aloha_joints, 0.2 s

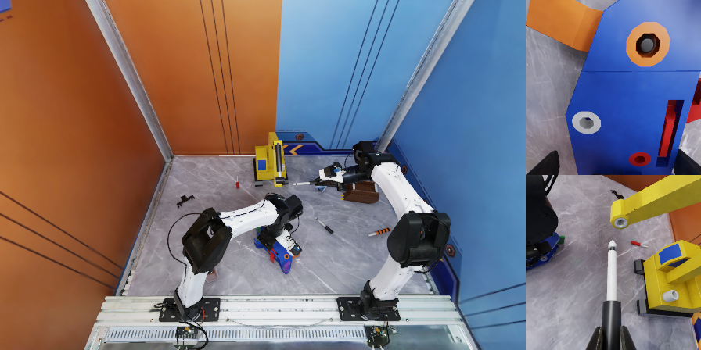R joints 2 102 94 -63 -57 -95, 372 -151 245, 16 84 -52, 91 8 40, 14. L joints -52 114 87 -61 1 84, 231 8 57, 2 -1 -100, -70 72 -2, 85. Camera -128 55 874, 65 0 -76, 0 -100 0
[-0.914, 1.988, 1.517, -1.066, 0.010, 1.464, 0.89, 0.041, 1.779, 1.641, -1.093, -0.986, -1.655, 0.14]

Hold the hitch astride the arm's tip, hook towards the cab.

[-0.911, 1.991, 1.475, -1.043, 0.015, 1.466, 0.89, 0.041, 1.779, 1.641, -1.093, -0.986, -1.655, 0.00]
